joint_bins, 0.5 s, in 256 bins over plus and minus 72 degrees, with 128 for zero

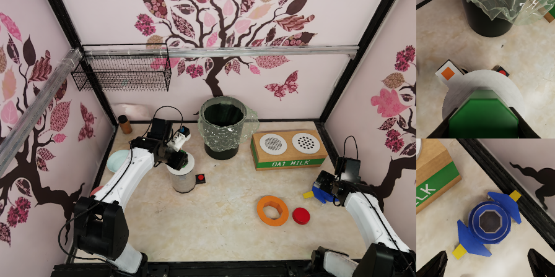R joints -17 65 40 -31 13 17, 268 -425 129, 47 -37 -80, -62 -79 1, 91. L joints -15 91 78 -47 12 19, 373 171 193, 42 -32 -85, -60 -80 0, 56. Camera -132 62 905, 65 0 -76, -2 -100 -1

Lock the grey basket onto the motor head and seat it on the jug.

128 128 128 128 128 128 254 128 129 127 129 128 129 41
